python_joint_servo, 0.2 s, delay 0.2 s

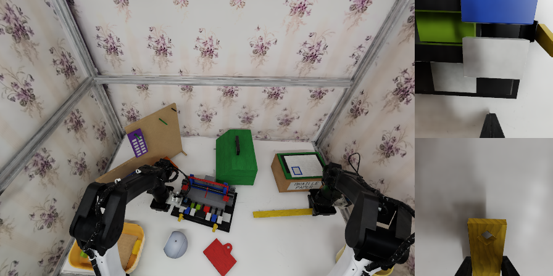R joints -19 111 75 -55 0 68, 328 -407 34, -1 3 -100, -100 -8 1, 25. L joints -13 109 69 -50 6 87, 323 212 23, -2 -10 -99, -98 18 0, 0. Camera -55 17 851, 69 4 -72, 5 -100 -1
right.servo_j([-0.326, 1.940, 1.303, -0.962, -0.008, 1.186])
right.gripper.move(0.025)
left.servo_j([-0.221, 1.900, 1.208, -0.871, 0.104, 1.518])
left.gripper.move(0.000)

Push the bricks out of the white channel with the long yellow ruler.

right.servo_j([-0.326, 1.940, 1.301, -0.963, -0.008, 1.186])
right.gripper.move(0.000)
left.servo_j([-0.206, 1.912, 1.179, -0.826, 0.187, 1.540])
